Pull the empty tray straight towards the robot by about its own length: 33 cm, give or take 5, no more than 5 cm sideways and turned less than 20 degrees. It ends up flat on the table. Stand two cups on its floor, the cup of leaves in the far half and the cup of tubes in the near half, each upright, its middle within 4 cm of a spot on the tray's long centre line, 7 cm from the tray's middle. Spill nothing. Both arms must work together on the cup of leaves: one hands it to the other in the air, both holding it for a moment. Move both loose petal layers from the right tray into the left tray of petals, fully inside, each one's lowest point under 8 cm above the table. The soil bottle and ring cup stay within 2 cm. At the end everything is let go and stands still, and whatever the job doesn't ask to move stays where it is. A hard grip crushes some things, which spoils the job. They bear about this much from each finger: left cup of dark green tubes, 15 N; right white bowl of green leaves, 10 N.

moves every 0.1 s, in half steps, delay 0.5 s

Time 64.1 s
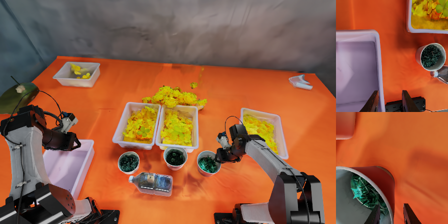C549 R570690333475596513596522516033 L405651332520593532598483488033

hold
hold
hold
hold
R498498502500500500475
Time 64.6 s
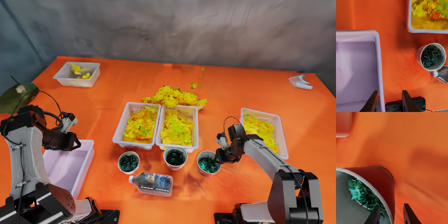C549 R569692332476597510596522516033 L405651332520593532598483488033

R500498502500500500475
R500498502500500500489
hold
hold
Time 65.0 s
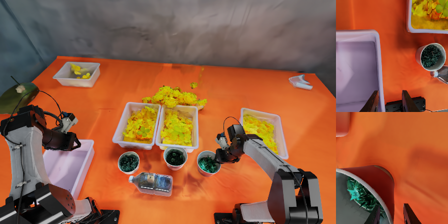C549 R570692332477597510597521515033 L405651332520593532598483488033

hold
hold
R500498504
R498498504
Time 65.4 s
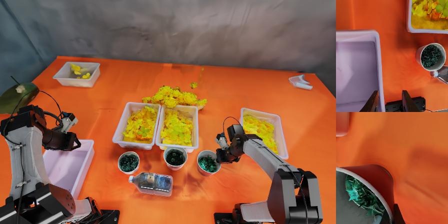C549 R570692332478597510597521515006 L405651332520593532598483488033

R498498502
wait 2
R504474498 L520498505500502498500
R508450496 L538498508498504498500
R510426496506500502500 L553496512
R512410495512500501500 L553496510498502500500
R512414495514500501500 L540496506
R508410498516500501500 L536498506496496502500
R504410494512498501500 L536500506496496502500
R502410492512498501500 L536500508
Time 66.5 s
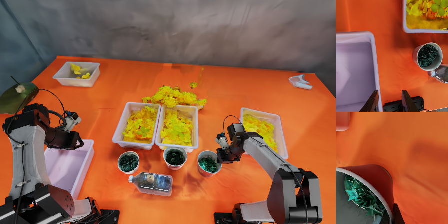C549 R570689330478597505597521514006 L410651333522593530597482484033

R484418509514498499500 L543498510496498502500
R465426520512498499500 L551498512
R447442530510500500500 L557496513496498502500
R440462537504504500500 L557494517496496502500
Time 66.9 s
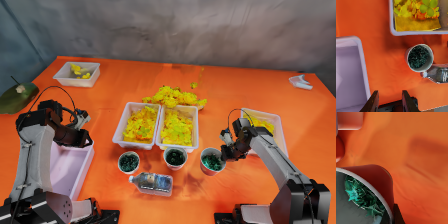C549 R570676328478597505597521514006 L418650335524593529596481481033

R438480535500508498500 L555492521498496502500
R436484535500508498500 L555492527498496502500
R431484531502508498500 L555490527
R429486531502510498500 L557490527498496502500
